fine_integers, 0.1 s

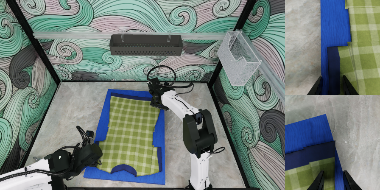R 451 -171 121, 45 -18 -88, -34 -94 1, 33. L 172 173 120, 61 -7 -79, -11 -99 -1, 33. Camera -117 -55 885, 64 0 -77, 0 -100 1
45090,-17129,12102,29063,-5118,7473,3260,17203,17311,12041,29346,-1686,10142,3334

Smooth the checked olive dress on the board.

45108,-16750,11070,29298,-4837,7496,2923,17457,17266,11420,29256,-1568,10268,2915
